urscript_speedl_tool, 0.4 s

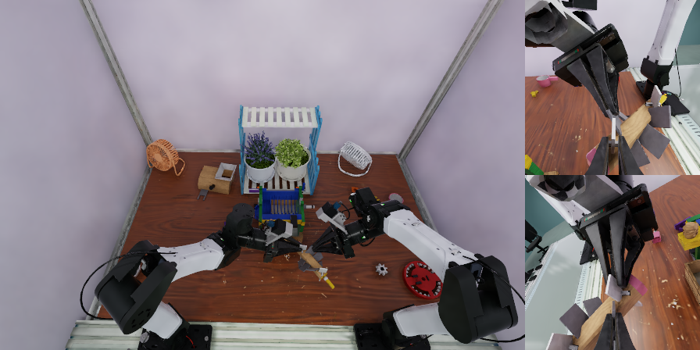R 147 695 308, -91 36 -21, -1 48 88, 3. L 96 696 310, 98 16 -13, -14 1 -99, 10. Camera 882, 0 77 63, 100 0 0

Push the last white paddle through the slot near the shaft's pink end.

speedl(in_tool([0.005, -0.002, 0.000, 0.01, 0.01, -0.01]), a=5) # right
rq_move(255) # right
speedl(in_tool([-0.001, -0.001, 0.000, 0.00, 0.00, 0.00]), a=5) # left
rq_move(230) # left
